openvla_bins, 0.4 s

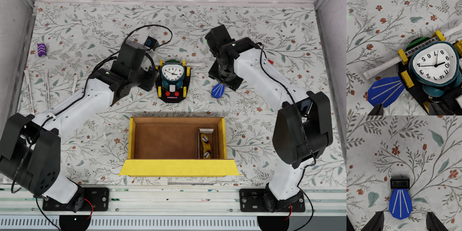R 177 -121 875, 15 10 98, 84 51 -18, 51. L -77 -144 848, 31 -29 90, 87 47 -15, 46. Camera 867, 1 -31 -95

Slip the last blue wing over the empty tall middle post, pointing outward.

124 129 134 130 130 123 140 127 131 136 128 128 128 132
